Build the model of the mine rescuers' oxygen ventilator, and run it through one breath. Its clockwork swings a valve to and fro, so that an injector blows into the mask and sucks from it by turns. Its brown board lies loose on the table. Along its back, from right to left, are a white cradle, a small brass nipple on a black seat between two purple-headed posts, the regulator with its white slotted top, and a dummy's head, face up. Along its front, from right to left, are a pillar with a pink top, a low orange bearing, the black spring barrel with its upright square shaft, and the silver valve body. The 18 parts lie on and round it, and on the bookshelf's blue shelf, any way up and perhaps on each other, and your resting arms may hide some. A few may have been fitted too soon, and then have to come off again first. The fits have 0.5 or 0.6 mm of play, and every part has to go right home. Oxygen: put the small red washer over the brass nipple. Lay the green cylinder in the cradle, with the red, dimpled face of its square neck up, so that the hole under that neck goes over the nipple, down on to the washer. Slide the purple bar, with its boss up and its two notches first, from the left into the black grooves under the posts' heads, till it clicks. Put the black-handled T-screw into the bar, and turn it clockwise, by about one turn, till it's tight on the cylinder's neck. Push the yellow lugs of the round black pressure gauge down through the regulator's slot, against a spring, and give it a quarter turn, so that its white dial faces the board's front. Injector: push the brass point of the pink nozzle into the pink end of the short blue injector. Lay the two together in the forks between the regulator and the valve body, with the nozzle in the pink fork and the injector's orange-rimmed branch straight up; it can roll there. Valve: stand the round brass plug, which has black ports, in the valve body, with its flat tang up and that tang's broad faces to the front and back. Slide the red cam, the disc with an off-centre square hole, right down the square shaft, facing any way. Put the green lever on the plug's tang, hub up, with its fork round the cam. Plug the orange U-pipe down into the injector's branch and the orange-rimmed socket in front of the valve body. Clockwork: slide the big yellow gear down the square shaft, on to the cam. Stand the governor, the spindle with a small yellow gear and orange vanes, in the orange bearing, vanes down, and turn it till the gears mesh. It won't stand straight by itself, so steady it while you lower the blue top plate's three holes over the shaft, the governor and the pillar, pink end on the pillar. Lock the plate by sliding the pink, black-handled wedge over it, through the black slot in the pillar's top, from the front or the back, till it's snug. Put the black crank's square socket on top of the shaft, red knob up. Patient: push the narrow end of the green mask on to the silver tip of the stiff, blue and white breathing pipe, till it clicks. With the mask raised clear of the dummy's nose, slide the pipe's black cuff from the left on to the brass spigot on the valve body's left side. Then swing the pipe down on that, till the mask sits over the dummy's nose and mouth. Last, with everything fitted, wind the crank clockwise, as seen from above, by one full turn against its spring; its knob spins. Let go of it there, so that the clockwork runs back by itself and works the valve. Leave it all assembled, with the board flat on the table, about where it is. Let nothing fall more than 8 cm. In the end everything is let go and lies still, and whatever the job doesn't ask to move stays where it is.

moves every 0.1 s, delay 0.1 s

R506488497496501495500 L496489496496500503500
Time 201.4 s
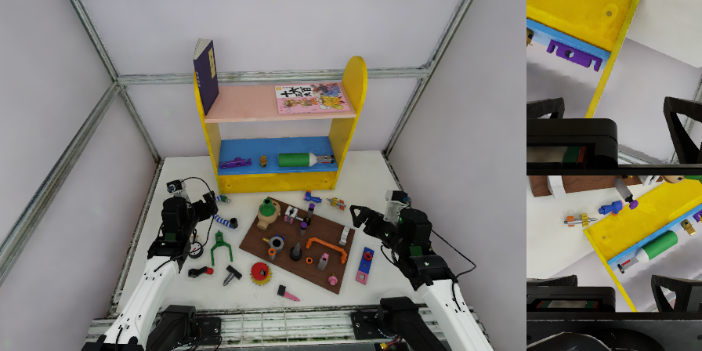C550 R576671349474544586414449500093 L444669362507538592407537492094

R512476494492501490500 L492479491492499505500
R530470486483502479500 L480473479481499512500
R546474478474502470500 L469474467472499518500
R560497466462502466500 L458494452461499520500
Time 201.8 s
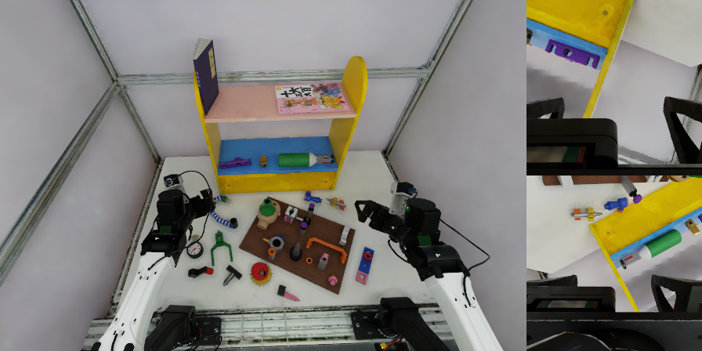C550 R583659348484554582408461507093 L439659359503547588405529487094

R567518455452501465500 L455519441452500520500
R573534445452507474500 L452538431448498515500
R574536439456512482500 L453540425449496510500
R562532443470516491500 L454537423459490504500
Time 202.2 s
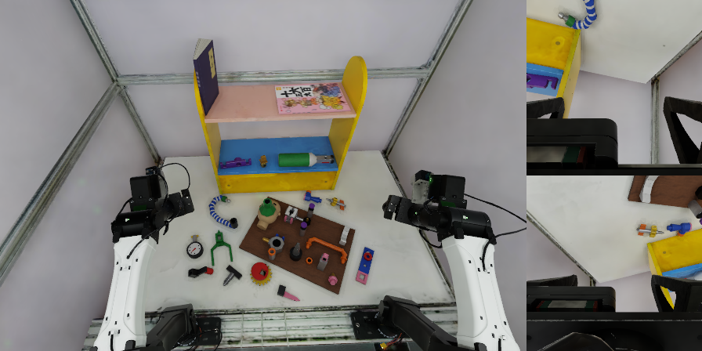C550 R607666339511585551405494530093 L423661345489578562404507474094

R548521455483517495500 L455532425469485501500
R525511474492510497500 L463526437480483499500
R510508485496504499500 L472522449488484500500
R501503493 L487514468493491500500
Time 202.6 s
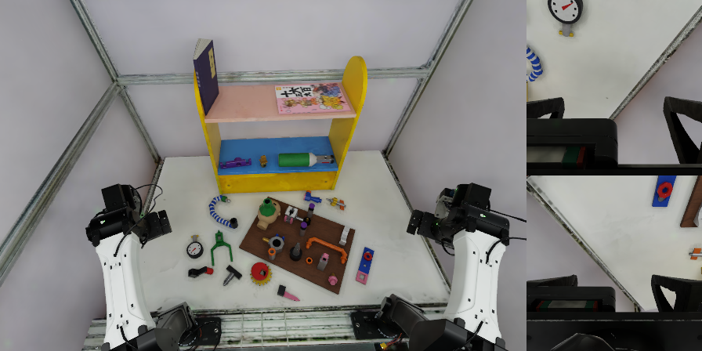C550 R619671329521590537411503545093 L409669326480590538411500454094

R499501495 L495507482496496501500
R499501496 L499502492
R499501496 L500502494
R499501496 L500502494
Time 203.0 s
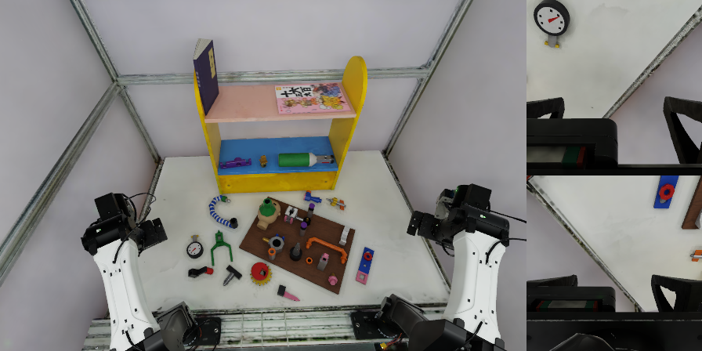C550 R619671328521590537410503544093 L408671323479591536413499451094

R499501496 L500502494
R499501496 L500502494
R499501496 L500501494
R499501497 L500501495
R499502498 L500501495
L500501495
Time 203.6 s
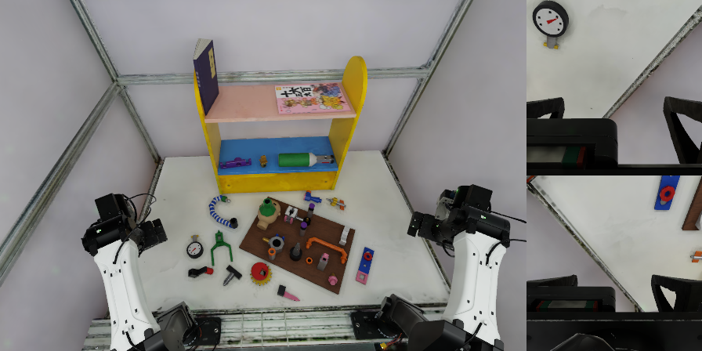C550 R619671328521590537410503544093 L408671322478591536413498451094

L500501495
L500501495
L500501496
L500501496
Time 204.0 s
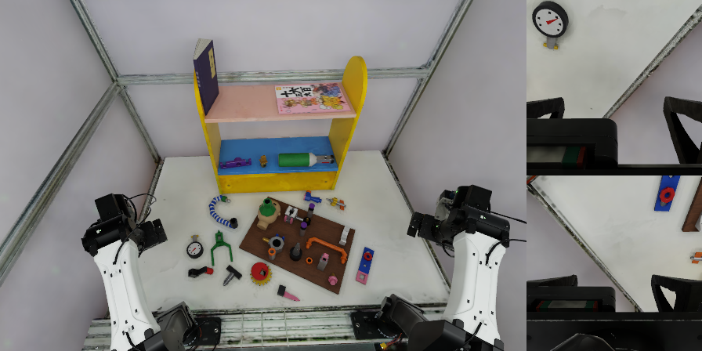C550 R619671327521591537410503544093 L408671322478591535413498451094

L500501497
L500501498
hold
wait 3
R497493499496494499460
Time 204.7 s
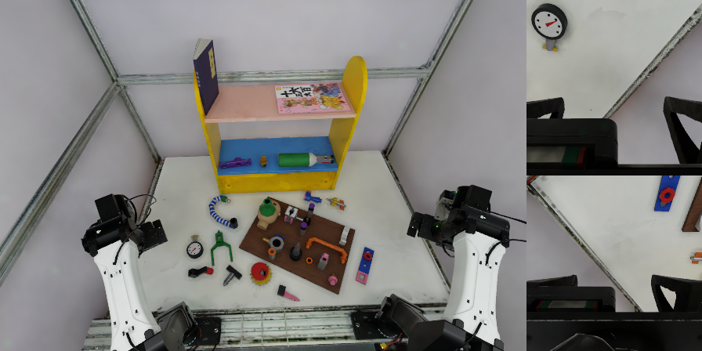C550 R619671327521591536410503544093 L408671321478591535413498451094

R494486498493488499460
R488491497487476498467
R484499497483466497488
R478516494480458498494
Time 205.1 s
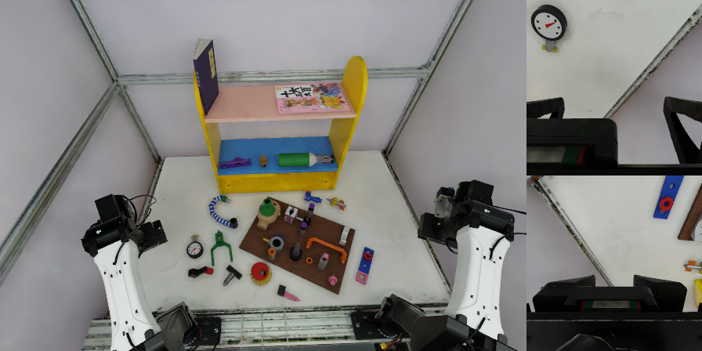C550 R617669327517594531404508527042 L408671321478591534413497451094

R477523493479455499500
R477530493480453499500
R476537492480452500500
R475544493481451501500
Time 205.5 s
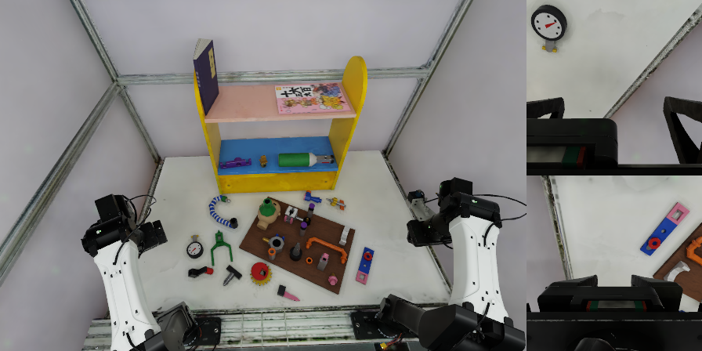C550 R609678325507598516402510481042 L408671321478591534413497451094

R474547495483451501500
R473555500488454501500
R472562505492457501500
R476559511497469500500
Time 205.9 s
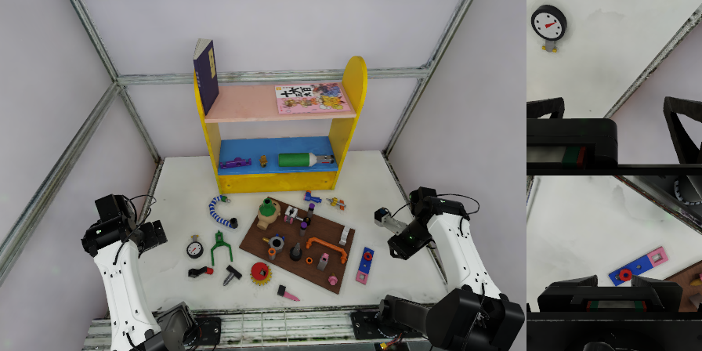C550 R600696322500600500422500438042 L408671321478591534413497451094

R480553518500479500500
R487537522504489500500
R492527521505495500500
R496514515504498500500
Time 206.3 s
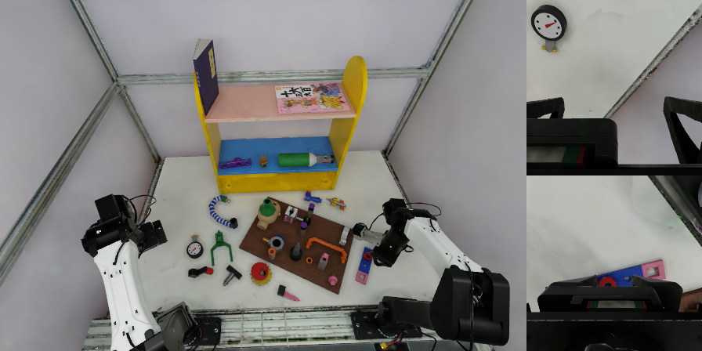C550 R595711325500600498434499425042 L408671321478591534413497451094

R497507510
R497503505
R498502501
R498502499
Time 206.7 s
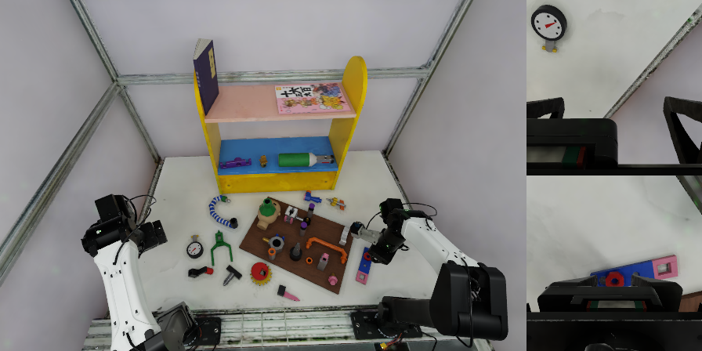C550 R594712328501600501435502424042 L408671321478591534413497451094

R498502499
R498502499
R498502498
R498502498
R498502498
R498502498
R498502498
R498502498
R498501499
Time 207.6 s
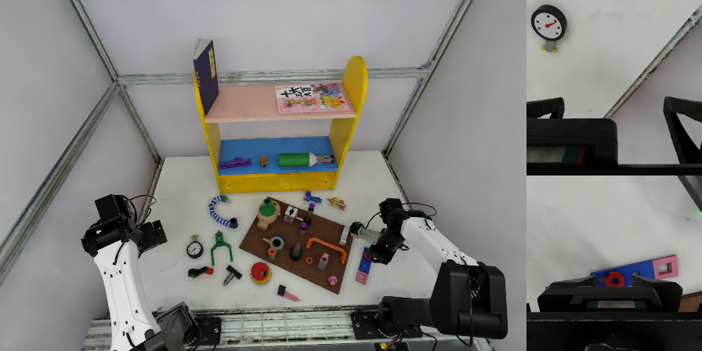C550 R594712328501600501435501424042 L408671321478591534413497451094

hold
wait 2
R498502500
R497505502
R497507503
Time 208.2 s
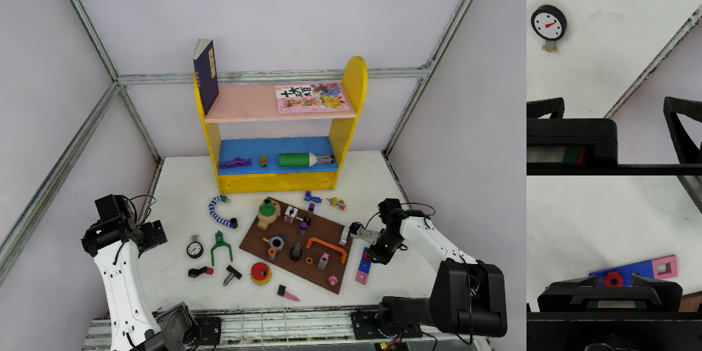C550 R594713328501600500435500424042 L408671321478591534413497451094

R497508504501500500500
R497509504
R496509504
R497507504
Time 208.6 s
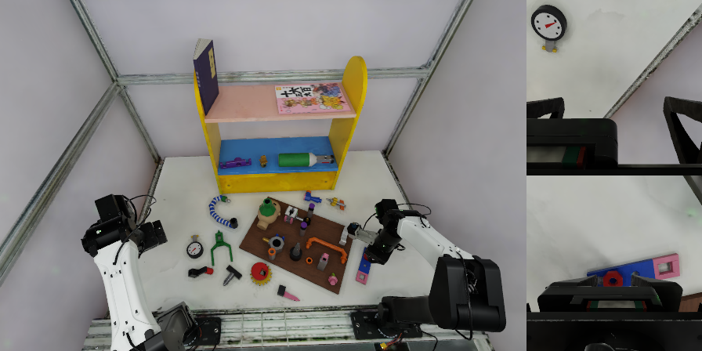C550 R593715329501600500436500423042 L408671321478591534413497451094

R497508504
R498508504
R497509504
R497509504
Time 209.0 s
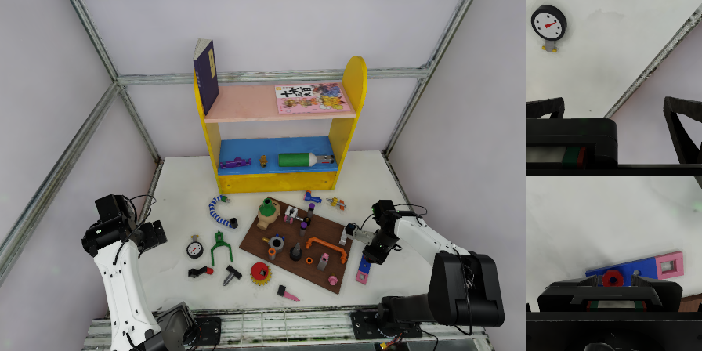C550 R592717329501600500436500423042 L408671321478591534413497451094

R497509504
R498509504
R499506503
R499503502
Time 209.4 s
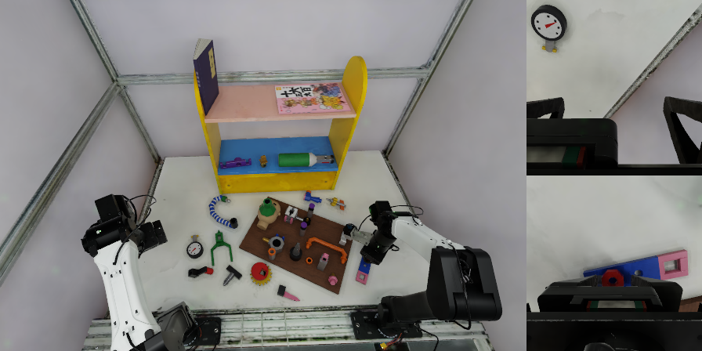C550 R591720330501600500436500424042 L408671321478591534413497451094

R500502501
R500501501
R500501500
hold
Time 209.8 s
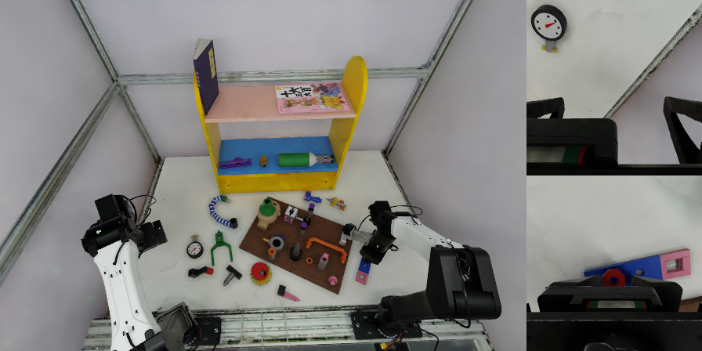C550 R591720331501600500435501424042 L408671321478591534413497451094

R500503501501499500500
R500505501
R500507500500498500500
R500508499
R500506500
R500504500
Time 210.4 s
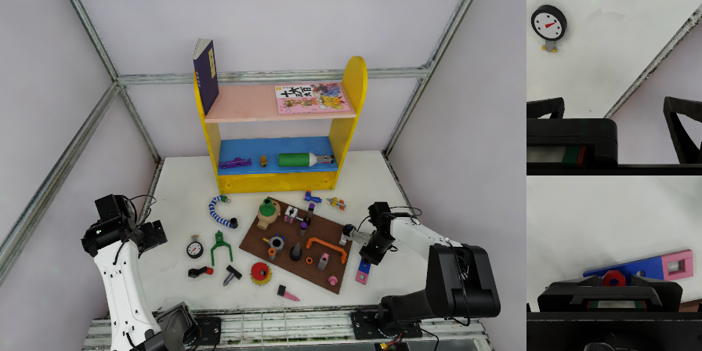C550 R591721331501600500435501424042 L408671321478591534413497451094

R500504499500498500474
R500504499500498500474
R500504499500498500486
R500504498500499500489
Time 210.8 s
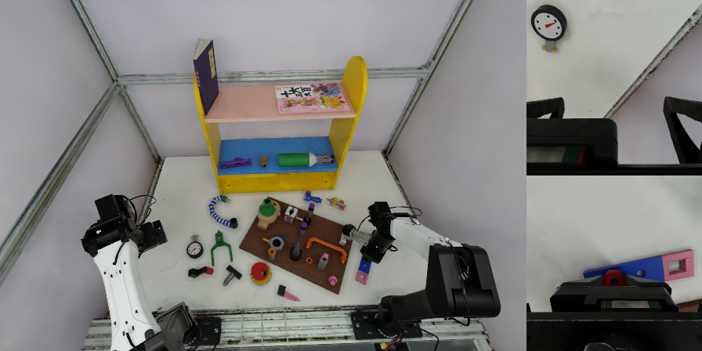C550 R591721331501600501436501423028 L408671321478591534413497451094

R500504499500499500489
R500504498499499500489
R500504498
R500503498
R500503498
R500503498
R500503498
R500502498
R500501499
R500500500500499500490
R500494500
R500488499
R500475499
R500461500
R500465503
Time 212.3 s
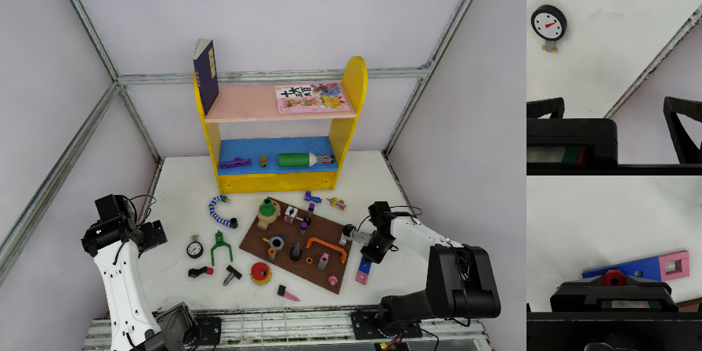C550 R591717331501600500436500423027 L408671321478591534413497451094

R500476500
R500490495
R500493496
R500493499
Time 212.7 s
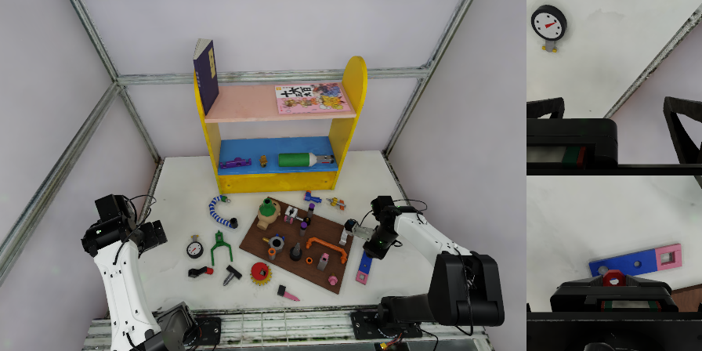C550 R591713331501600500436500423027 L408671321478591534413497451094

R500493500
R500493501
R500493502
R500493502
R500493502
R500493502
R500493502
R500493503
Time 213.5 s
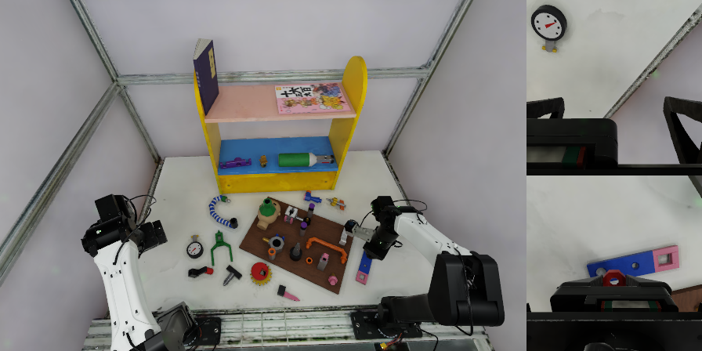C550 R591713330501600499436500423027 L408671321478591534413497451094

R500494503
R500496502
R500498501
hold
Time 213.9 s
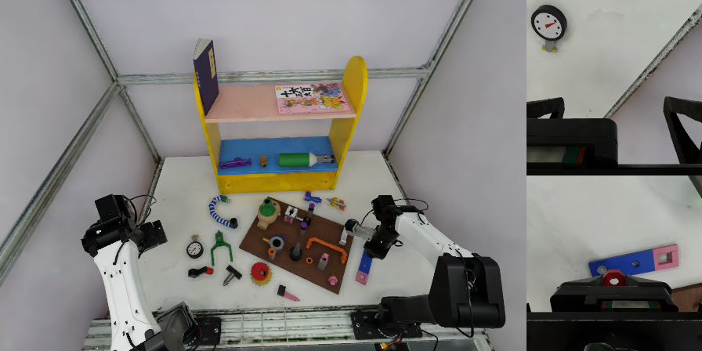C550 R591712331501600500436501423027 L408671321478591534413497451094

R500498501
R500498502
R500498502
R500498502
R500498502
R500498502
R500499502
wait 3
R494487504501505500490
R489475508501510500490
R473466519500525501490
R461465525499539501490
R453475526496550502490
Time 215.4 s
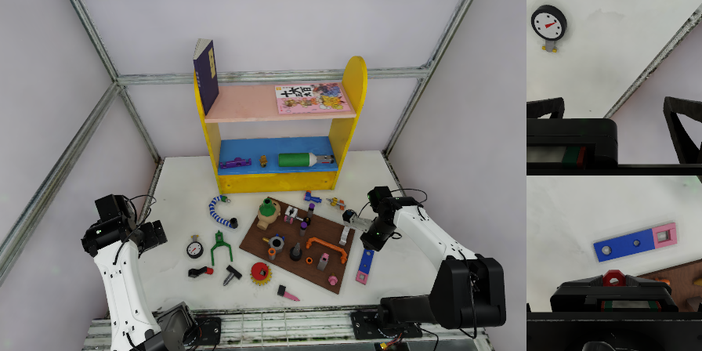C550 R583700338500600506428504431027 L408671321478591534413497451094

R453485524494556502490
R455492523494560502490
R455493526495562501490
R452496529496562501490
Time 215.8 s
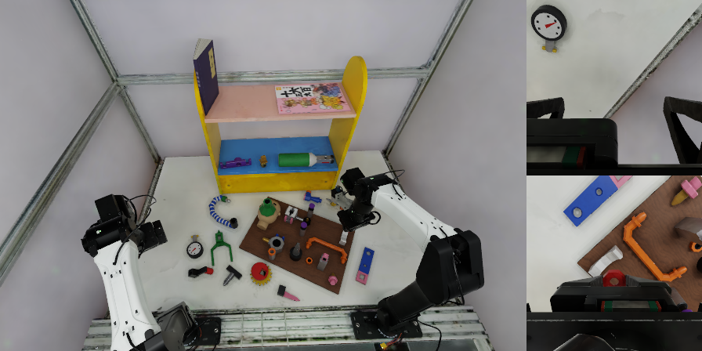C550 R566694348499600504404500472027 L408671321478591534413497451094

R451499532496562501490
R447507535496557501490
R445514537496552500490
R456530529496536500490
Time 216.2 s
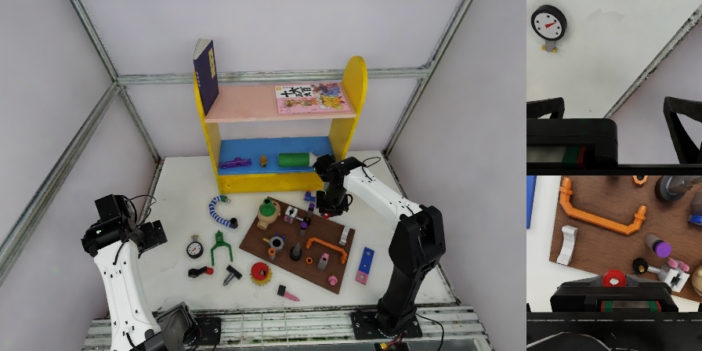C550 R547693361498600504403498522027 L408671321478591534413497451094

R469543519496523499490
R488543508496513498490
R495536508499509499490
R499526505500506500490
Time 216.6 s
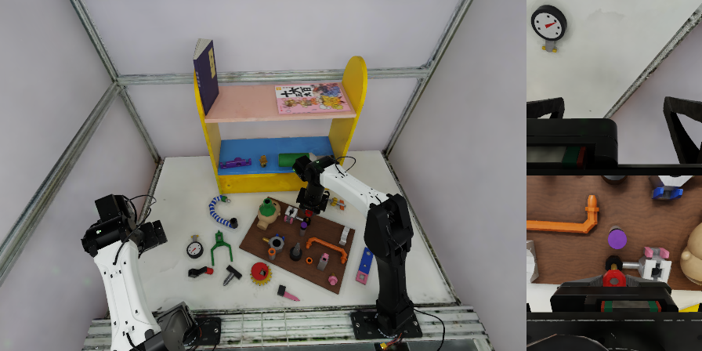C550 R539703365499600501407499537027 L408671321478591534413497451094

R501519503500504499490
R501514503500503499490
R501512502
R502512501499503499490
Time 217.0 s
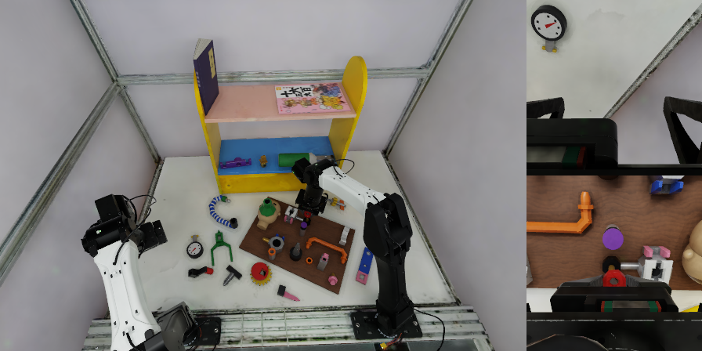C550 R538704366498600502408498539027 L408671321478591534413497451094

R503512501499503499490
R503512501498502499490
R503512500498502498490
R503512500498502498490
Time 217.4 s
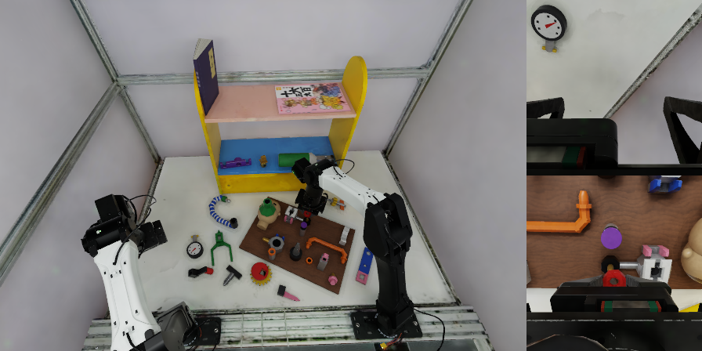C550 R538704366498600502408497539027 L408671321478591534413497451094

R503512500498502498490
R503512500498502498490
R503512500498502498490
R503512500498502498490
R503511500
R503509500
R502505500
R502503500
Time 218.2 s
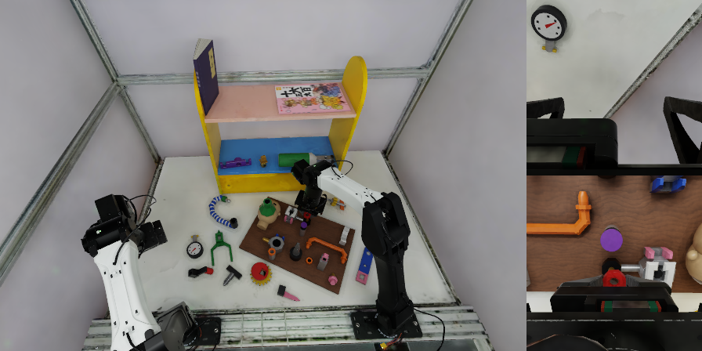C550 R538707366499600500408499540027 L408671321478591534413497451094

R502503501
R502503500
R502503500
R502502500
R502502500
R502502501
R502502501
R502502500
R502502501
R502502501
R502502500
R502502500
R502502500
R505503501
R507504503500501498490
R507507503
R506508503
R505510503
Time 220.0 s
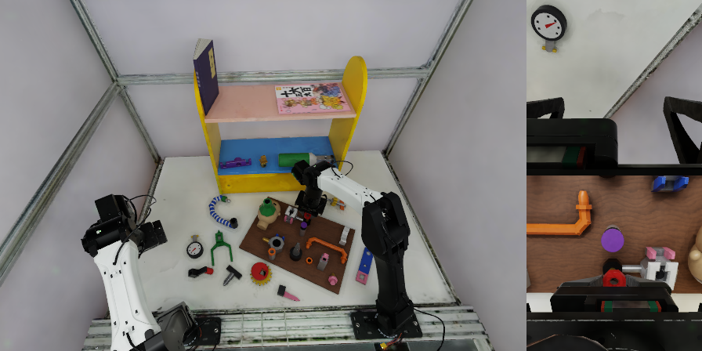C550 R539708366499600500409499541027 L408671321478591534413497451094

R505511503
R504511503
R504511503
R504508503
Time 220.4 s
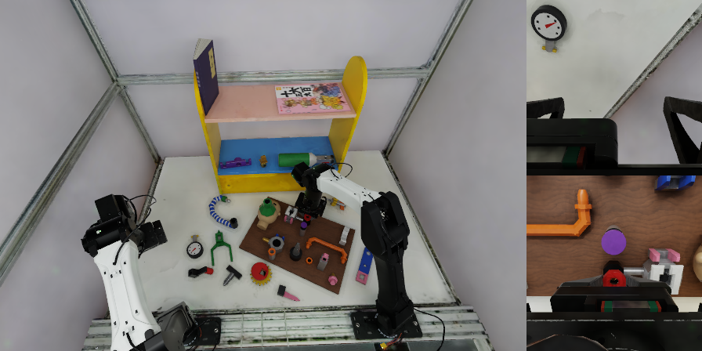C550 R539711365500600500409500541027 L408671321478591534413497451094

R504505504
R504503504
R504502503
R505502503
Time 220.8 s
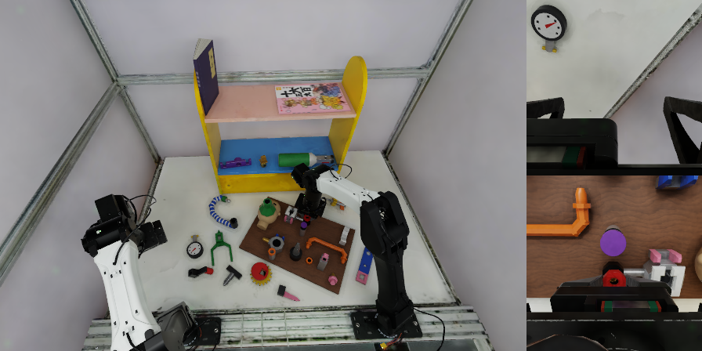C550 R539712366500600500409500541027 L408671321478591534413497451094

R505502503
R505502502
R505502502
R505502502
R505502502
R505502502
R505502502
R505502502
R505502502
R504502502
R503501501
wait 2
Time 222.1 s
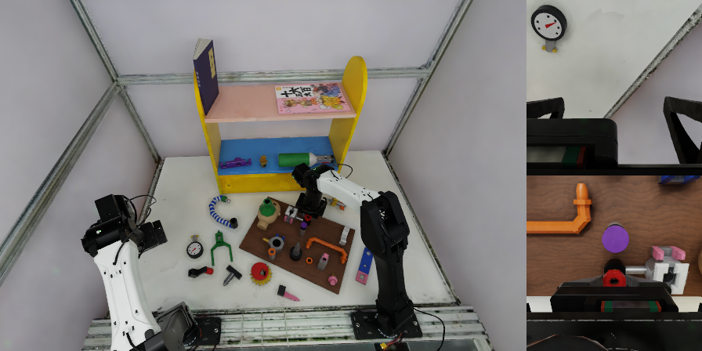C550 R540712366500600500409500541027 L408671321478591534413497451094

hold
R500502500
R499503500
R499504501
R499504501
R499505500
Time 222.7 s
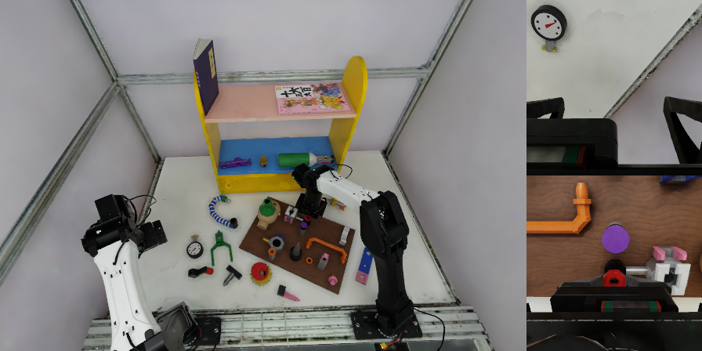C550 R540713366501600500409501541027 L408671321478591534413497451094

R499505500
R499506500
R499508500
R499510500
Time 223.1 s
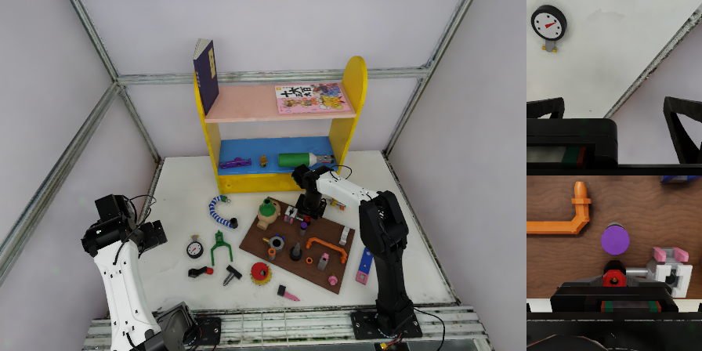C550 R540714366500600500409500541027 L408671321478591534413497451094

R500511501
R500512501
R500511501
R500507501
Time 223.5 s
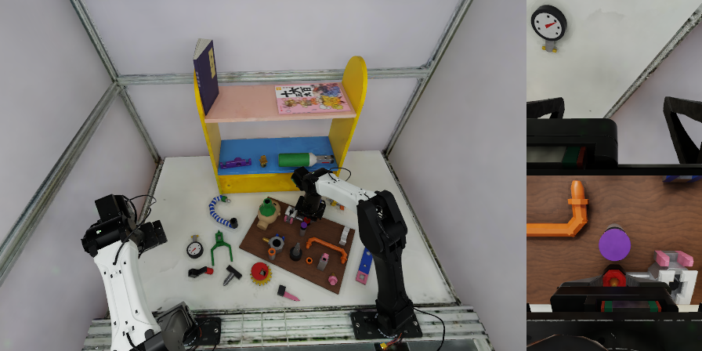C550 R540716366500600500409500541027 L408671321478591534413497451094

R501507500
R501507500
R501507500
R501507500
R501507500
R501507500
R501507500
R500503500 L510489501500505500469
R500500500500500500490 L520479503500510500469
R500500500500500500514 L542476511501524500483
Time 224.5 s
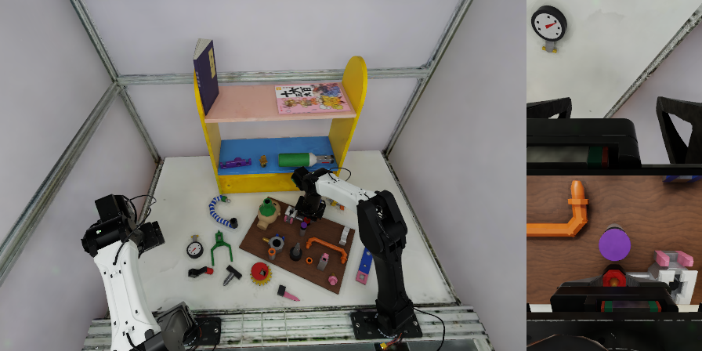C550 R540716366500600500409500541027 L409669321479591535412497453064

R499500500500500500511 L559479518502537501500
R499500500500500500508 L565490521503545502500
R500500500 L562494523506548503500
R500494500 L557494528510549504500
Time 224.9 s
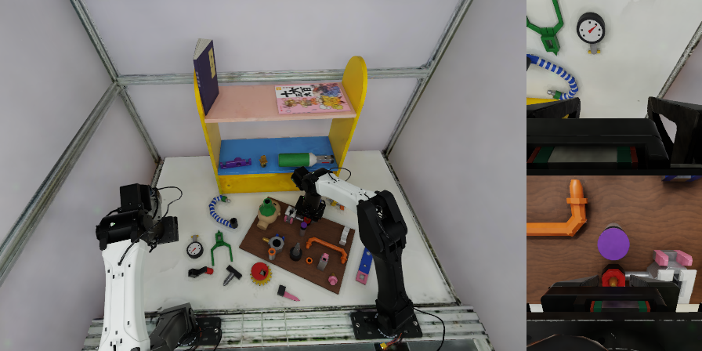C550 R539716366500600500409500541038 L428665328494590543400496494064

R500488500 L556495534514550505500
R500474499 L558498540516551505500
R499460500 L560499545518552506500
R506452497503497501500 L562499551521552506500
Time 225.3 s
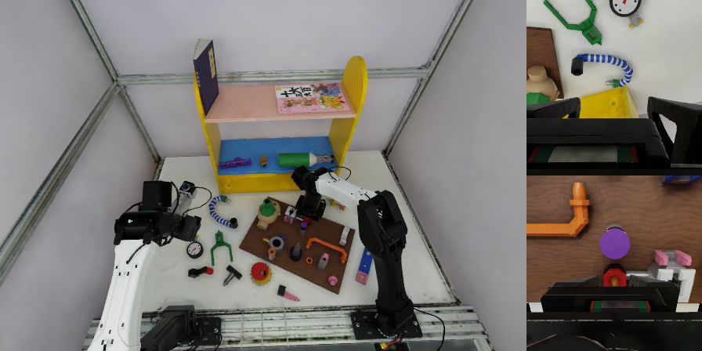C550 R539713367500600500409500541038 L444665338514585551410490542064

R514450492504494502500 L565498555524552506500
R535447479508486503500 L569497559527551505500
R552442472512480504500 L572496562529550505500
R564445466516476503500 L573496565530547504500
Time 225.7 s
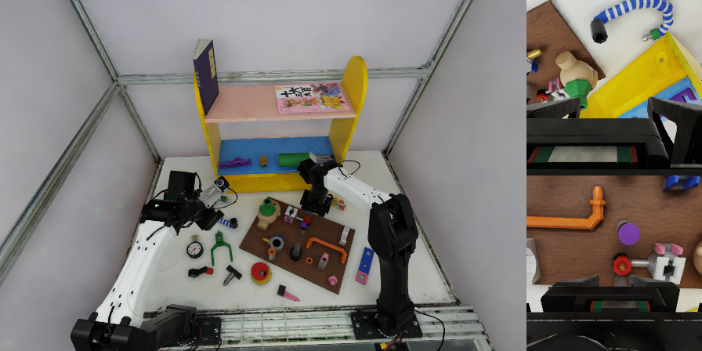C550 R548701361499600503406498534038 L463668354536577553441475577064

R563448471520474503500 L573494566531544503500
R562458472521475500500 L572488568531539501500
R562464474521476498500 L572482569531536500500
R563467474520481494500 L572481569527530499500
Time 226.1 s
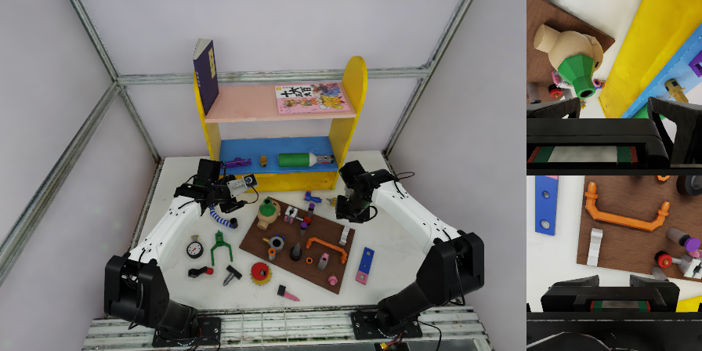C550 R572688350495598519402492517038 L483673374554568550475456586064

R564468473519486492500 L570485567523526498500
R564470471516493490500 L568491564516520498500
R566472469514499489500 L566497562511516497500
R566475466509510490500 L560501554506512497500
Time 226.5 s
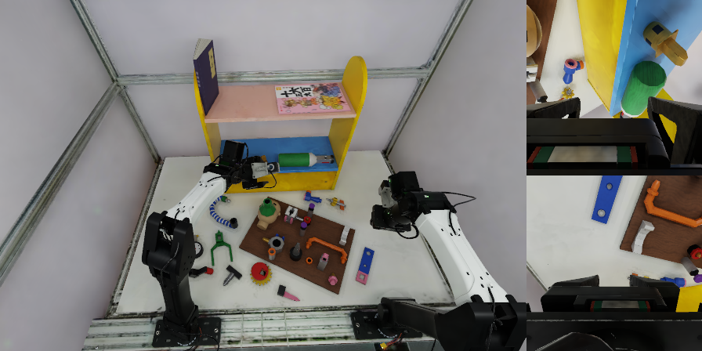C550 R596679340504593536401498515038 L504672397564559549493441581064

R566478464505518492500 L554507546503510498500
R555483469502520495500 L540511529499507499500
R544485475501519497500 L530513517498506500500
R523485488503510498500 L517513504496505500500
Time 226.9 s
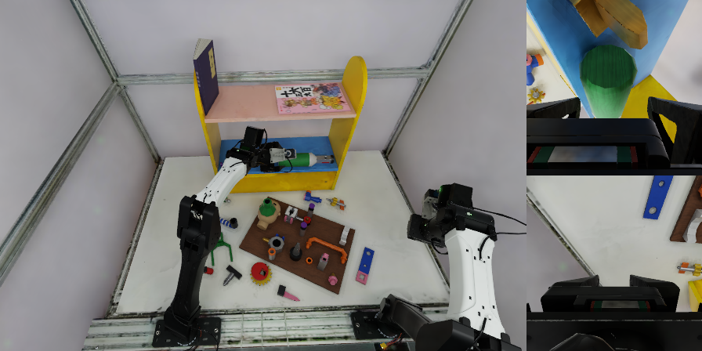C550 R617675329519592534409503541038 L517673411568556548497437578064

R509486497504503498500 L511510499497504500500
R500488502504499499500 L508508496497503500500
R499489504504498499500 L507507496498503499500
R499488504505498498500 L507506497498503499500
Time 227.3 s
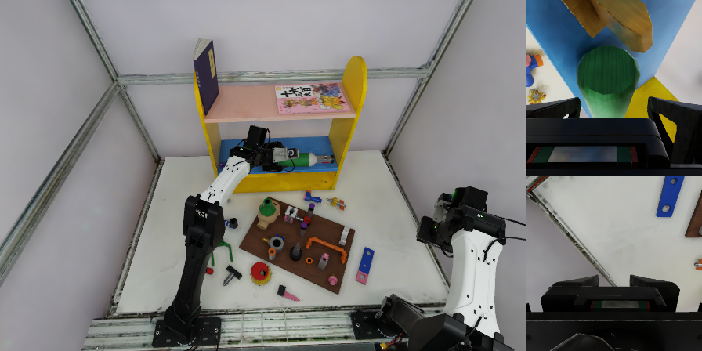C550 R620675327520592532411504545038 L518674412568557546498439579064

R499488505505498498500 L508505497499503499500
R499488504505498498500 L508505497499503499500
R499488504505498498500 L508505497499503499500
R499488504505498498500 L508505497499503499500
R499488504505498498500 L508506497499503499500
R499488504505498498500 L507505498499503499500
R499489504505498498500 L505505499
R499491504504498499500 L503505500
